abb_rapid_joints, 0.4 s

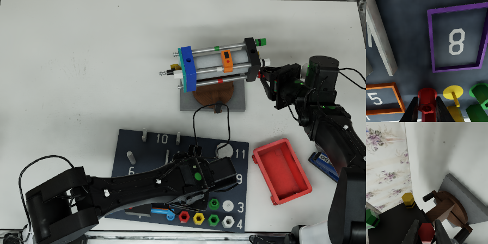R joints -1 93 50 3 -30 81, 423 -232 127, 68 49 -54, -57 -10 -81, 19. L joints -69 115 80 -55 1 -59, 125 -37 28, -1 0 -100, -19 -98 0, 20. Camera -23 -23 990, 34 0 -94, 1 -100 1
T_ROB_R: MoveAbsJ [-1.2,93.2,50.2,2.5,-30.2,81.4], vmax, fine, tool0;
T_ROB_R: g_MoveTo 18.8;
T_ROB_L: MoveAbsJ [-69.1,115.0,79.5,-55.1,1.2,-58.8], vmax, fine, tool0;
T_ROB_L: g_MoveTo 20.1;

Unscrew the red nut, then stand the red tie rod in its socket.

T_ROB_R: g_MoveTo 0.0;
T_ROB_L: MoveAbsJ [-69.1,114.8,79.8,-55.6,1.2,-58.8], vmax, fine, tool0;
T_ROB_L: g_MoveTo 35.3;
